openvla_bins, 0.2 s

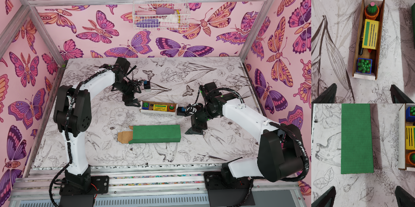R 140 92 855, -56 42 72, 1 -86 51, 84. L -82 -25 950, 52 43 74, 1 86 -51, 78. Camera 877, 0 -54 -84

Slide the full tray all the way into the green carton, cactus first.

128 128 128 128 129 128 236 127 128 128 129 131 130 219
